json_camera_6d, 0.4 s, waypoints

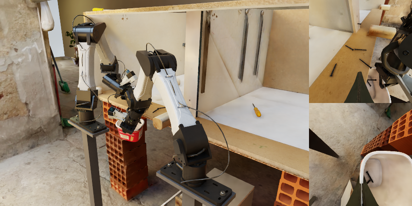R -142 134 1132, -40 58 71, 34 -62 70, 3. L -92 -19 1158, 81 56 -19, -42 32 -85, 0. Camera 428, -1 -94 -33
{"right": {"position": [-0.142, 0.134, 1.132], "rotation": [-0.852, -0.522, -0.044, 0.344, -0.621, 0.704], "gripper": 0.003}, "left": {"position": [-0.092, -0.019, 1.158], "rotation": [0.414, -0.768, -0.489, -0.420, 0.316, -0.851], "gripper": 0.000}}

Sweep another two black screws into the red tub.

{"right": {"position": [-0.142, 0.134, 1.132], "rotation": [-0.852, -0.522, -0.041, 0.345, -0.618, 0.706], "gripper": 0.000}, "left": {"position": [-0.063, -0.040, 1.209], "rotation": [0.471, -0.700, -0.538, -0.515, 0.277, -0.811], "gripper": 0.000}}
